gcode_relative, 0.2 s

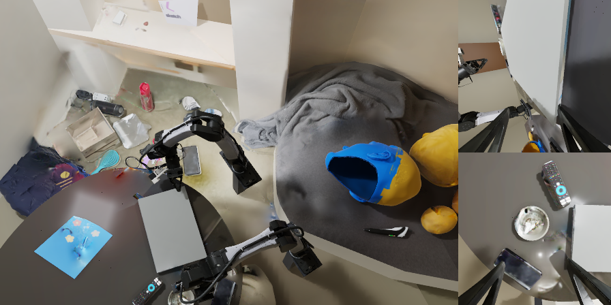R -452 -164 135, -40 8 -91, 18 98 0, 91. L -302 253 48, -26 -82 -51, 20 47 -86, 70. Camera -489 -466 1821, 23 38 -90, 85 -53 0

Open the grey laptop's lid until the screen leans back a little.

T1 G91 G1 X-0.2 Y-0.6 Z0.4 A-0.1 B0.2 C0.0 S91.3
T2 G91 G1 X-4.6 Y2.2 Z14.5 A-2.2 B-3.2 C-4.8 S69.5
